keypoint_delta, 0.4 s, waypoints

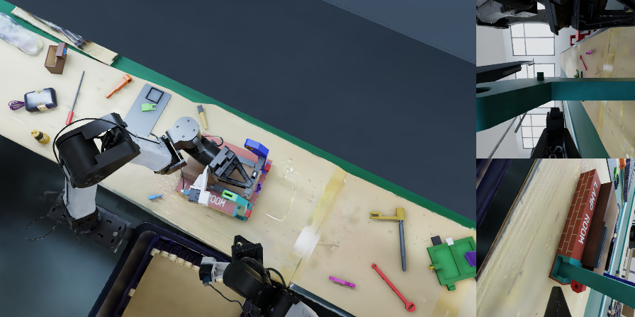R 1 993 74, -28 65 71, -4 -74 67, 0. L 21 910 196, 79 -1 -61, 0 100 -1, 16. Camera 1053, 0 96 27, 100 0 0

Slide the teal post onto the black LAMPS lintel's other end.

R488507517535491520529489516 L501501500500484500499515499
